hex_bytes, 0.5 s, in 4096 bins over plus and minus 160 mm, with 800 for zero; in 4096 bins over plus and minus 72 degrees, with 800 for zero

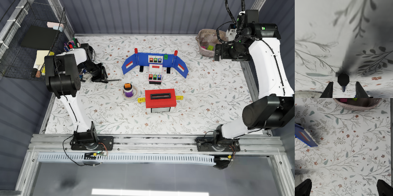R 342 587 519, 2 91 42, 100 0 -4, 90. L -252 818 566, 37 93 7, -13 -2 99, 30. Camera 840, -1 88 47, 100 1 0

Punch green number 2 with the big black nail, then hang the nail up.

800800800800800800000803800803800800800AB9
